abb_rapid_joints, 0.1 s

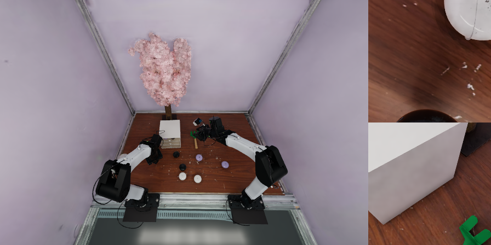R joints 28 97 67 -8 -23 -17, 386 -21 175, 45 69 -57, 83 -55 0, 47. L joints -15 82 46 -48 -8 -47, 237 266 49, 14 11 -98, 54 -84 -1, 48. Camera -116 50 876, 64 2 -77, 1 -100 -1
T_ROB_R: MoveAbsJ [28.3,97.2,67.1,-7.9,-22.9,-17.2], vmax, fine, tool0;
T_ROB_R: g_MoveTo 47.3;
T_ROB_L: MoveAbsJ [-15.1,81.9,45.5,-47.7,-7.9,-46.9], vmax, fine, tool0;
T_ROB_L: g_MoveTo 48.4;

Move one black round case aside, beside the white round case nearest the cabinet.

T_ROB_R: g_MoveTo 46.3;
T_ROB_L: MoveAbsJ [-11.9,80.2,44.2,-47.1,-7.2,-41.1], vmax, fine, tool0;
T_ROB_L: g_MoveTo 38.3;
